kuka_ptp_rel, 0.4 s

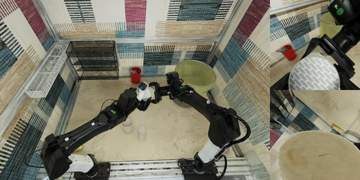R joints 22 97 78 -19 -54 107, 360 -15 250, 12 92 -37, -79 -13 -60, 82. L joints -49 77 64 -7 -12 6, 319 2 304, 76 -55 -34, -63 -76 -16, 85. Camera -120 56 885, 63 -1 -78, -3 -100 -1

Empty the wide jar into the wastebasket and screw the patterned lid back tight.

R: PTP_REL {A1 0.08, A2 -0.02, A3 -0.02, A4 0.06, A5 0.03, A6 0.00}
R: GRIP(41.2)
L: PTP_REL {A1 -4.02, A2 2.25, A3 2.55, A4 -2.34, A5 -11.40, A6 -16.95}
L: GRIP(45.2)
